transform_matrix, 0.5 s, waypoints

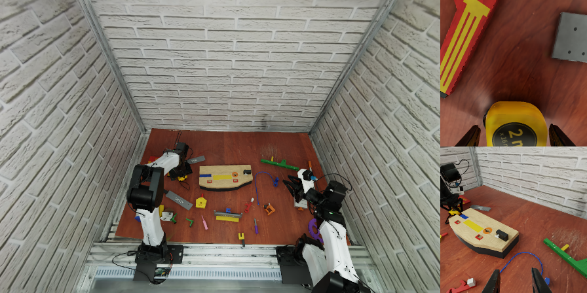R 266 -255 207, 74 63 -22, 65 -76 0, 31. L 382 262 25, 16 7 -99, 44 -90 1, 68. Camera -107 56 915, 62 -1 -79, 1 -100 2
right matrix: 0.168 0.648 0.743 0.266 0.145 -0.762 0.631 -0.255 0.975 0.002 -0.222 0.207; gripper: 0.031
left matrix: 0.884 0.440 0.156 0.382 0.435 -0.898 0.067 0.262 0.169 0.009 -0.986 0.025; gripper: 0.068

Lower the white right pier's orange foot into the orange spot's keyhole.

right matrix: 0.397 0.501 0.769 0.265 0.072 -0.852 0.518 -0.274 0.915 -0.151 -0.374 0.180; gripper: 0.030
left matrix: 0.902 0.411 0.135 0.371 0.410 -0.911 0.035 0.256 0.137 0.024 -0.990 0.056
